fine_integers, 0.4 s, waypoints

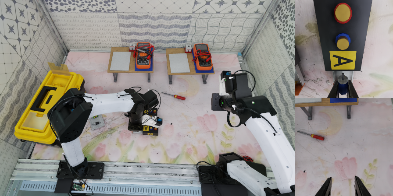R 258 -273 213, 58 0 -81, 0 -100 1, 36. L 202 71 43, -1 2 -100, -100 2 1, 13. Camera -143 -3 863, 53 3 -85, 3 -100 -2
25768,-27335,21278,29888,81,9550,3580,20182,7073,4287,-21952,22376,355,1343

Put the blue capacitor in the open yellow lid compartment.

25774,-27339,21289,30014,156,9547,3584,22625,13604,11198,-28112,14846,-696,0
